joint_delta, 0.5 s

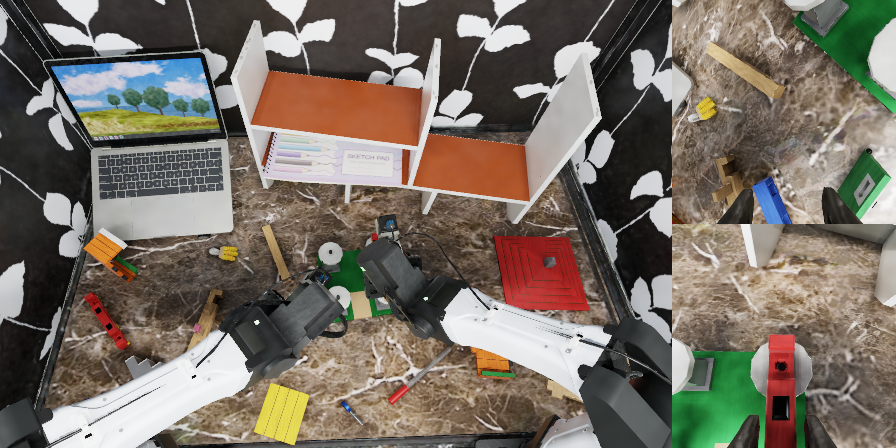R joints 45 96 55 -10 26 28, 345 -66 92, 70 7 -71, 12 -99 1, 31. L joints -52 82 52 -42 -30 -5, 247 127 109, 55 9 -83, -54 -72 -44, 45. Camera 22 40 818, 49 -2 -87, -3 -100 1

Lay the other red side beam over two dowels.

R565411487432547395501 L742450581476592468499
